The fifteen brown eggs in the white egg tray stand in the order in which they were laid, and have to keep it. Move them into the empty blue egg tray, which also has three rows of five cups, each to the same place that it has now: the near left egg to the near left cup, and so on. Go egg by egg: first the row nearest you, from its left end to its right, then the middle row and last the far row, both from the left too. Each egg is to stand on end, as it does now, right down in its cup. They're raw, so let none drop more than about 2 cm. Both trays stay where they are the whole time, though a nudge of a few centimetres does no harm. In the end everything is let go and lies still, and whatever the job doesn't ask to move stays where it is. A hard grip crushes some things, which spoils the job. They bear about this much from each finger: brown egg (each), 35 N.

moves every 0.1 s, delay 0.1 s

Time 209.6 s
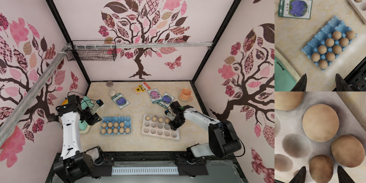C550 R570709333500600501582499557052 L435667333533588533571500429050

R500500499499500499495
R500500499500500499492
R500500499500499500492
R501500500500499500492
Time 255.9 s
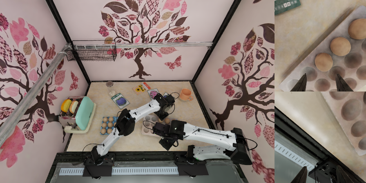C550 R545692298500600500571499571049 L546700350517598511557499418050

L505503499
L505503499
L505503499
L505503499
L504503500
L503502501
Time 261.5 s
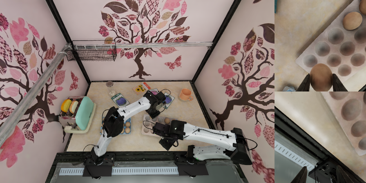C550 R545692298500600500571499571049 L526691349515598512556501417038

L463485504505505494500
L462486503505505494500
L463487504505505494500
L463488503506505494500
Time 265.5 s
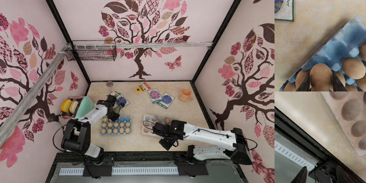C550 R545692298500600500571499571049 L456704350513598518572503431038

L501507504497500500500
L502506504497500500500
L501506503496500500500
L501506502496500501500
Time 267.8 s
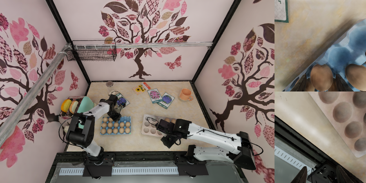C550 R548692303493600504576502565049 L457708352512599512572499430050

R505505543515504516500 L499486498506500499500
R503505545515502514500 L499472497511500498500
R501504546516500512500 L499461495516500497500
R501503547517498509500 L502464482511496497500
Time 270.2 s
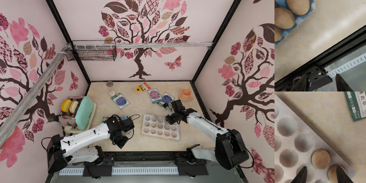C550 R560701348481592534582496557049 L471691299501600496579497439050

L491504490502506503500
L491504490503506502500
L492503491503506502500
L492504490503506502500
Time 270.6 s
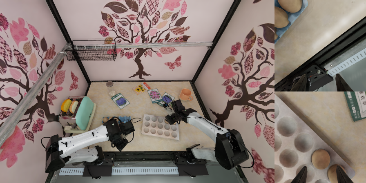C550 R560701348481592534582496557049 L472691296502600497574496433050

L493504493503504503500
L492504496502502503500
L491504499502500503500
L491504501502499503500
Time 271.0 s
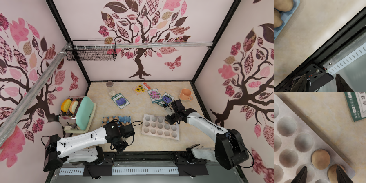C550 R560701348481592534582496557049 L472691294502600497571496429050

L491504501502500503500
L491504500502500503500
L492503500502500503500
L494502501
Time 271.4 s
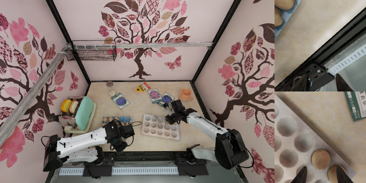C550 R560701348481592534582496556049 L471692294501600497571498429050

L497501501
hold
hold
hold
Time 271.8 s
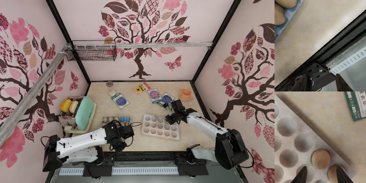C550 R560701348481592534582496556049 L470692294499600499571500429050

hold
R500506500497499499500
R499512501495499498500
R499513501494499498500
R499512500494499498500
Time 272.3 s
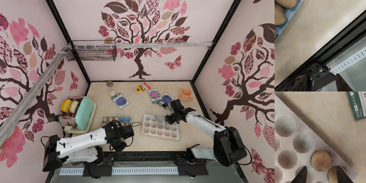C550 R560703348482593531582497557049 L470692294499600499571500429050

R499509501496499498500
R499508500496499499500
R500509499496499498500
R500509499496499498500
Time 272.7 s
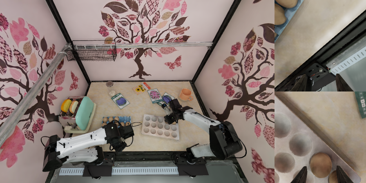C550 R560707348484595526582498557049 L470692294499600499571500429050

R499507499497499499500
R500505499
R501504498
R501503499
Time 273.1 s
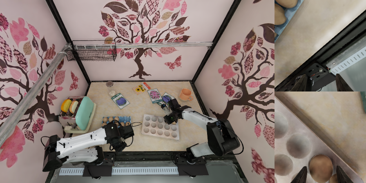C550 R560708349485596524582499557049 L470692294499600499571500429050

R500503499
R500503498
R500502498
R500502499
R500502499
R500502499
R500502498
R500502498
R500502498
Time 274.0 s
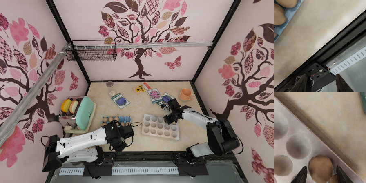C550 R560709349485596524582499557049 L470692294499600499571500429050

R500502497
R500502497
R500502498
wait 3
R500500500499500500495
R500501500499500499495
R500500500499500499492
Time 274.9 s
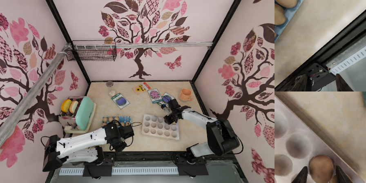C550 R560709348485596523582499557046 L470692294499600499571500429050

R500499501500500500492
R500498501500500500492
R500497501500500500494
R500497501500500500495
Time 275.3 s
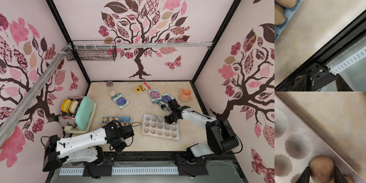C550 R560710348485596522582499557039 L470692294499600499571500429050

R500497501501500500495
R500491501503500501506
R499485501506500502500
R500473501511500504500
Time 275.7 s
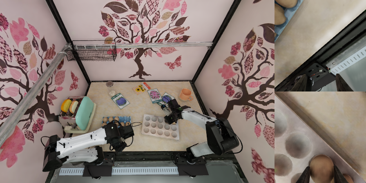C550 R560709348485596522582499557039 L470692294499600499571500429050

R500463501516500506500
R496460499517499507500
R492463497516497506500
R479473497510493504500
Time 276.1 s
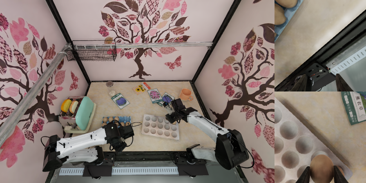C550 R559697349479590538582495557039 L470692294499600499571500429050

R469482497505490503500
R462489500499491500500
R458490505496494500500
R457492507495496499500
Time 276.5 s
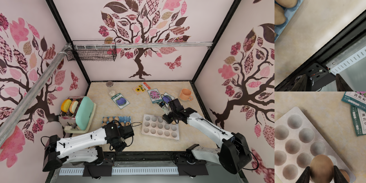C550 R549692347473589538575494566039 L470692294499600499571500429050

R459495506494498498500
R461497505494500497500
R461497504494501496500
R461498504495502496500
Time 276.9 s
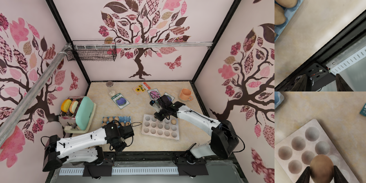C550 R534691349472592528569499572039 L470692294499600499571500429050

R461498503496502496500
R462499503496503496500
R462499503497503496500
R462499503498504496500
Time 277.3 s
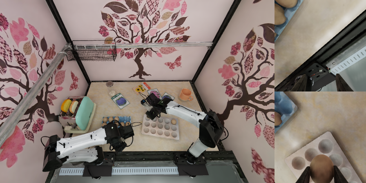C550 R519690350475594522567501574039 L470692294499600499571500429050

R462500503498504496500
R462500503498505496500
R462501503499505497500
R463501502500506497500
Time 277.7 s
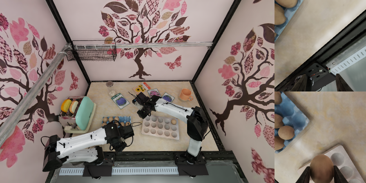C550 R505690351477595519567501574039 L470692294499600499571500429050

R463501501500506497500
R462501502501506498500
R462502503501507498500
R463503503501506499500
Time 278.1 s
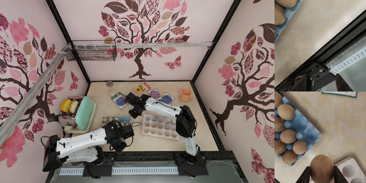C550 R491690351478596519568502573039 L470692294499600499571500429050

R464503503502506500500
R478503502502505500500
R480503502503503500500
R481503503503502501500
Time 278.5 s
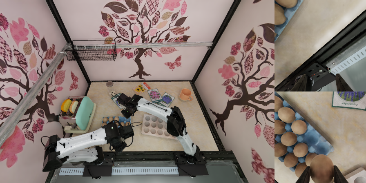C550 R479690351477595520570502572039 L470692294499600499571500429050

R477502505504501502500
R482504503503501501500
R486507502
R489509503
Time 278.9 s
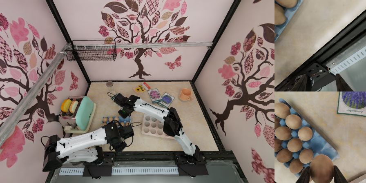C550 R473691351474594521569503572039 L470692294499600499571500429050

R490510504502501500500
R490510504
R490508503
R488507503503501500500
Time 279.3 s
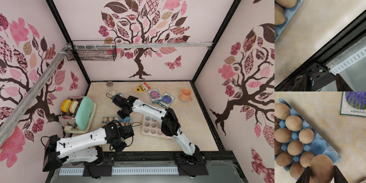C550 R471693352475595520569503572039 L470692294499600499571500429050

R488507503503501500500
R491506503
R495505503
R497504503502502500500
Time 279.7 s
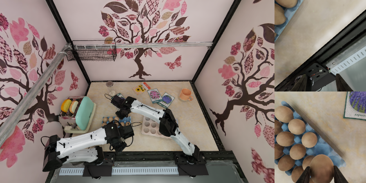C550 R468694352474594520568503573039 L470692294499600499571500429050

R498503503503502500500
R497503503503502500500
R497503503
R498503502
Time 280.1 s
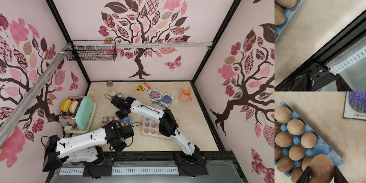C550 R468694352474594522569502573039 L470692294499600499571500429050

R499503502
R500504502
R501504500
R501504499
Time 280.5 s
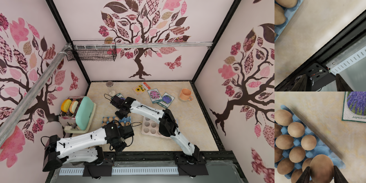C550 R467694353474594524569501572039 L470692294499600499571500429050

R501503499
hold
hold
hold
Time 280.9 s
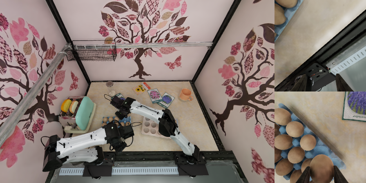C550 R467695352474594523569501572039 L470692294499600499571500429050

hold
R500508499499500499500
R499516499498499497500
R499523499497499496500
R498525500497499496500
R498516500498499498500
R496506501499499500500
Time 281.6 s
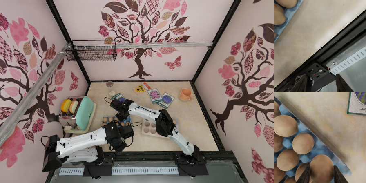C550 R468705352480596520569499572039 L470692294499600499571500429050

R496499501
R496501501500500501500
R496504501500500500500
R497506501
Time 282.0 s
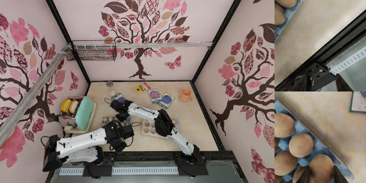C550 R468707352481596520569499572039 L470692294499600499571500429050

R498506501499500499500
R499503500
R500501501
hold
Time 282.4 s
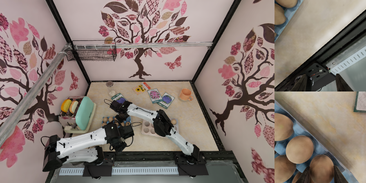C550 R467710352481596519569499572039 L470692294499600499571500429050

R500496500
R500496500
R500496500
R500496500
R500497500
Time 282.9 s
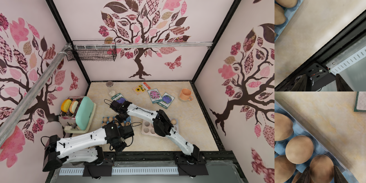C550 R467710352482596519569499572039 L470692294499600499571500429050

hold
hold
hold
hold
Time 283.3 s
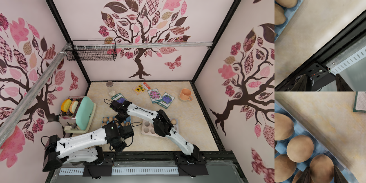C550 R467709352482596519569499572039 L470692294499600499571500429050

R500500500500500500514
R500500500500500500511
R500500501500500500506
hold
